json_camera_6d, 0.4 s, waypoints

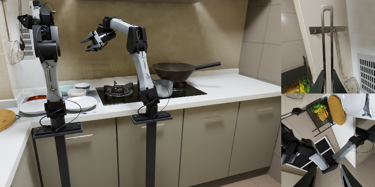R -306 -262 1143, -75 49 -45, 52 85 7, 49. L -635 -399 1101, -92 -36 14, 21 -17 96, 17. Camera 467, 0 -95 -32
{"right": {"position": [-0.306, -0.262, 1.143], "rotation": [-0.415, 0.180, 0.892, 0.521, 0.850, 0.071], "gripper": 0.049}, "left": {"position": [-0.635, -0.399, 1.101], "rotation": [0.325, -0.917, -0.232, 0.213, -0.168, 0.962], "gripper": 0.017}}

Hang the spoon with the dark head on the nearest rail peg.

{"right": {"position": [-0.306, -0.262, 1.143], "rotation": [-0.415, 0.180, 0.892, 0.521, 0.851, 0.071], "gripper": 0.050}, "left": {"position": [-0.679, -0.418, 1.096], "rotation": [0.189, -0.938, -0.291, -0.080, -0.310, 0.947], "gripper": 0.000}}
